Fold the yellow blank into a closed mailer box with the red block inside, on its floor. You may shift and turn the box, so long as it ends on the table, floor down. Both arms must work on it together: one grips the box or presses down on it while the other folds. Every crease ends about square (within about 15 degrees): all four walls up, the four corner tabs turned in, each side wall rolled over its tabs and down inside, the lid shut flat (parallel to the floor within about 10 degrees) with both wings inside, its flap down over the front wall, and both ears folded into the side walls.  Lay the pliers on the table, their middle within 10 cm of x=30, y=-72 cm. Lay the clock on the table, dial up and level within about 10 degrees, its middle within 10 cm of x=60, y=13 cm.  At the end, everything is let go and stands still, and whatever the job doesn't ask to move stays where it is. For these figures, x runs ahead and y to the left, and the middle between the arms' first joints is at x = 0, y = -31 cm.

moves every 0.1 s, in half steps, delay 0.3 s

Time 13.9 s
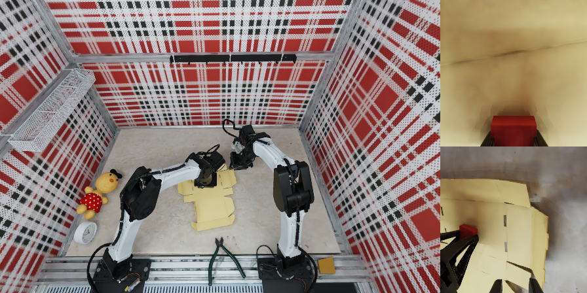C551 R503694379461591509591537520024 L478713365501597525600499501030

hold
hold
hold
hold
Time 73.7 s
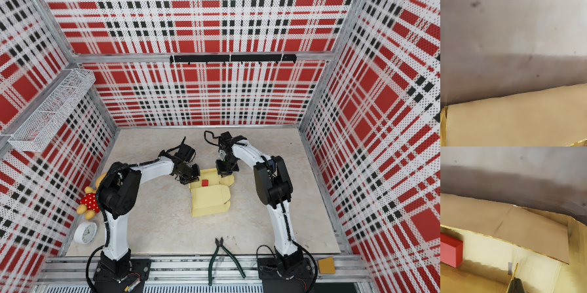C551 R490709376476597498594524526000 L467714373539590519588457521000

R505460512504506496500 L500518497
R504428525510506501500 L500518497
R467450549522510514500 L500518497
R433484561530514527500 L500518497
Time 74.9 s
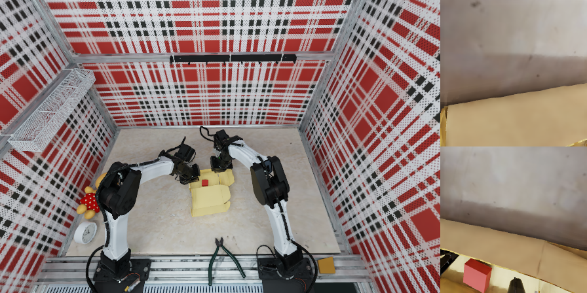C551 R482708384468595508593529524000 L467714373539590519588457521000

R502518507 L500518497
R502504507499502499500 L500518497
R515484492494502495500 L500518497
R528466477490500491500 L500518497
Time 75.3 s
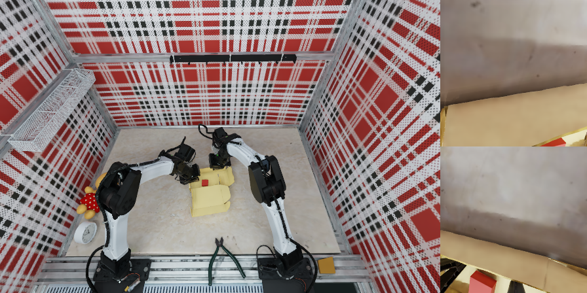C551 R481707386468594508592529525000 L467714373539590519588457521000

R545446524495500488500 L500518497
R557430577503498484500 L500518497
R555476613515500486500 L500518497
R557564599509502484500 L500518497
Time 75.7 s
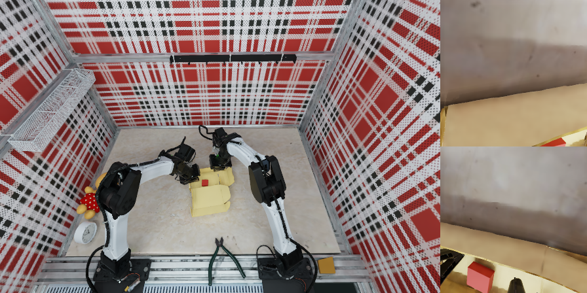C551 R483705383471596503593528523000 L467714373539590519588457521000

R547628537495502482500 L500518497
R529626515497502489500 L500518497
R519582490502500494500 L500518497
R513532479510500498500 L500518497
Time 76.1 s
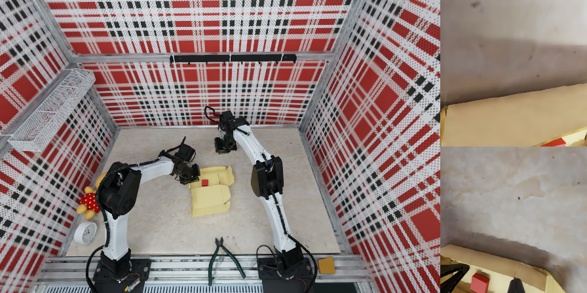C551 R491699401472595513594524524000 L467714373539590519588457521000

R503482476518502500500 L500518497
R494458476521502503500 L500518497
R478466470517502502500 L500518497
R465488467513504501500 L500518497
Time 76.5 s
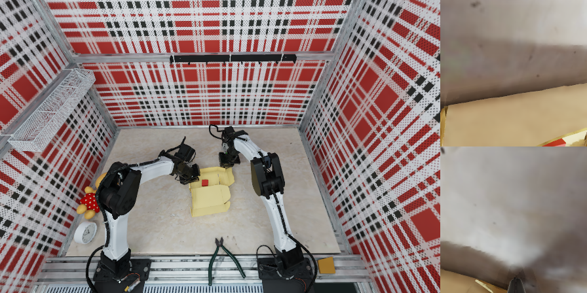C551 R495714392476597505595522522000 L467714373539590519588457521000

R466508472507504498500 L500518497
R472514478504504496500 L500518497
R483510495504504496500 L500518497
R492506503505504497500 L500518497
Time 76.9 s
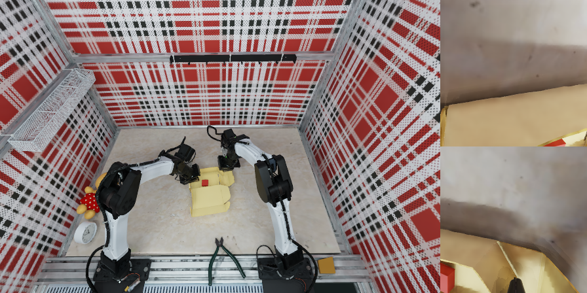C551 R491711382476597507594522524000 L467714373539590519588457521000

R495482509507504498500 L500518497
R498464509508502500500 L500518497
R513430503507502501500 L500518497
R527400497506500502500 L500518497
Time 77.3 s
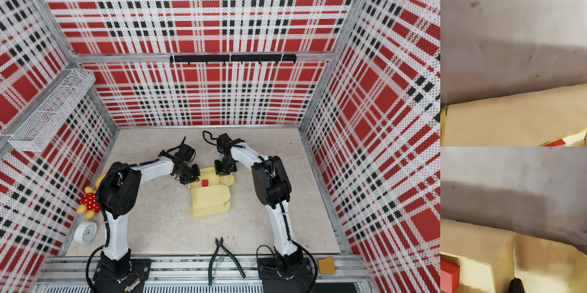C551 R489712380476597506595522524000 L467714373539590519588457521000

R549386493509500511500 L500518497
R567386488511502518500 L500518497
R571424486506504514500 L500518497
R560466487499504507500 L500518497
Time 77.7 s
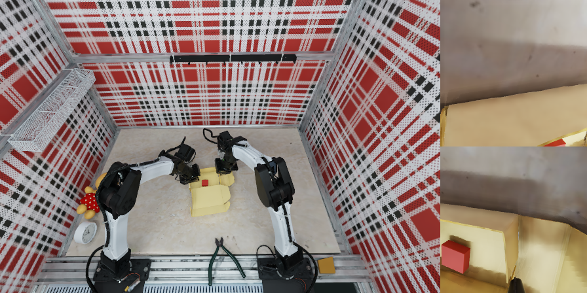C551 R491702378475596508594523525000 L467714373539590519588457521000

R528500490 L500518497
R509516492494498500500 L500518497
R498512496 L500518497
R499508501 L500518497
